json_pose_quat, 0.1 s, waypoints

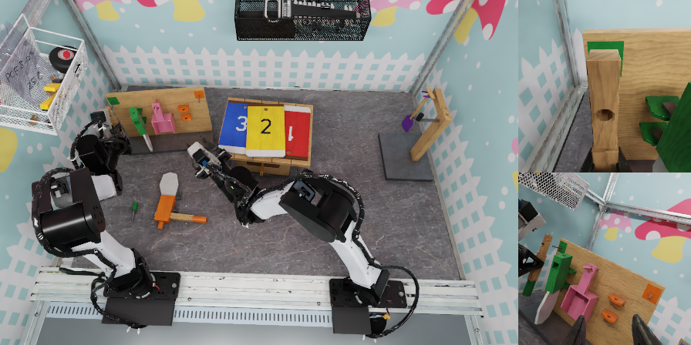R 342 170 213, 71 66 24, 57 -74 35, 37. L 428 433 153, 97 13 -21, 13 -99 0, 14. Camera -139 -19 922, 48 2 -87, 4 -100 0
{"right": {"position": [0.342, 0.170, 0.213], "rotation": [0.146, -0.523, -0.328, -0.773], "gripper": 0.037}, "left": {"position": [0.428, 0.433, 0.153], "rotation": [0.043, -0.775, -0.050, -0.628], "gripper": 0.014}}

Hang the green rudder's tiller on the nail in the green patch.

{"right": {"position": [0.342, 0.171, 0.212], "rotation": [0.152, -0.523, -0.323, -0.774]}, "left": {"position": [0.430, 0.433, 0.155], "rotation": [0.041, -0.773, -0.051, -0.631], "gripper": 0.000}}
